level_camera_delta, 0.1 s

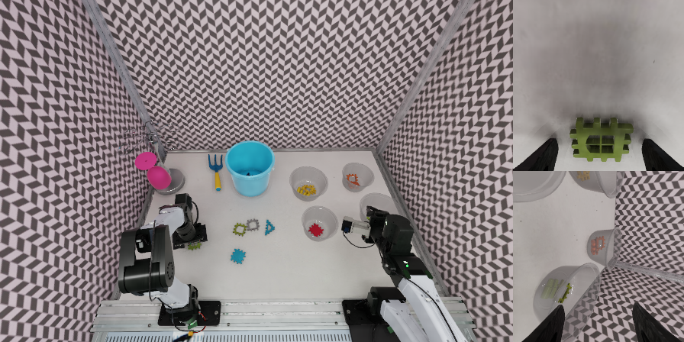R 392 736 381, 7 48 87, 2 -87 48, 64. L -262 878 341, 0 100 -1, 96 0 26, 79. Camera 892, -1 78 63, 100 1 0

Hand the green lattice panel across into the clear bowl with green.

R501498500501501500501 L500504502500501500501
